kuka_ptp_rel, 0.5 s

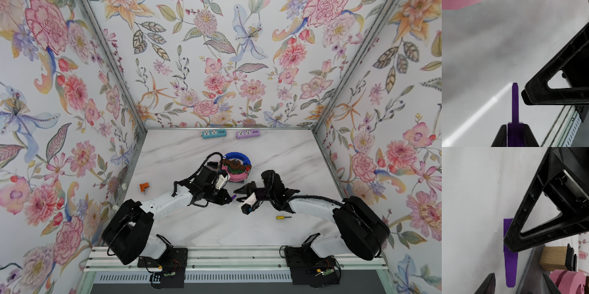R joints 36 83 33 13 -36 -84, 230 -13 101, 17 86 -49, 57 32 76, 39. L joints -37 83 45 -19 33 -23, 213 29 99, 5 -72 -69, -44 -64 63, 12. Camera -128 70 892, 63 -1 -77, -1 -100 0

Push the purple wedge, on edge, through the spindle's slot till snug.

R: PTP_REL {A1 -7.22, A2 -3.06, A3 -0.11, A4 -5.86, A5 -4.49, A6 0.42}
R: GRIP(77.4)
L: PTP_REL {A1 6.32, A2 -3.64, A3 4.25, A4 -10.07, A5 -5.90, A6 9.10}
L: GRIP(0.0)
